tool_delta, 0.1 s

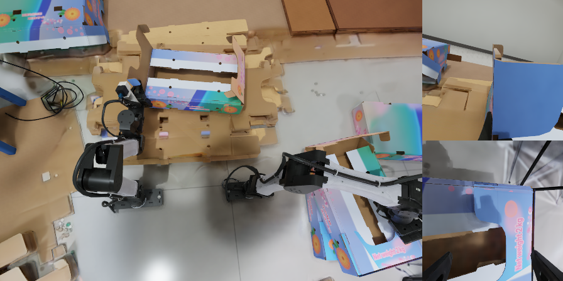R 601 771 26, 46 85 -26, 20 -39 -90, 89. L -256 780 534, 2 -15 99, 97 -25 -5, 3. Camera 1017, 3 93 36, 100 -3 0

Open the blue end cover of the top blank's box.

R484531516479490493501 L500499502502498500497
